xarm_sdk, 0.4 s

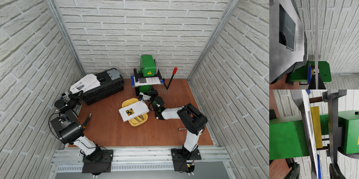R 455 -76 190, 99 15 -1, 2 -12 99, 45. L 404 461 219, 94 -35 0, 0 0 100, 2. Camera -105 83 900, 62 -3 -79, -2 -100 3
right.set_servo_cartesian([454.7, -76.5, 189.7, 90.3, -7.2, 98.9])
right.set_gripper_position(409)
left.set_servo_cartesian([403.6, 460.7, 219.0, 89.9, 0.2, 69.5])
left.set_gripper_position(19)

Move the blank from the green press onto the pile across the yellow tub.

right.set_servo_cartesian([471.9, -70.6, 186.5, 90.0, -0.3, 96.7])
right.set_gripper_position(418)
left.set_gripper_position(0)
